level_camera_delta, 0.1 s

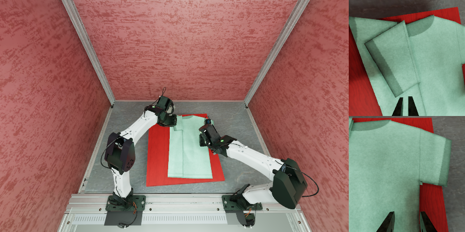R 193 748 442, -3 74 67, 100 -2 6, 31. L 8 724 519, 46 84 29, 88 -41 -24, 9. Camera 887, 1 78 63, 100 -1 0

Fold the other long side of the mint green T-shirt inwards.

R507487506510508502501 L510502510489514481498
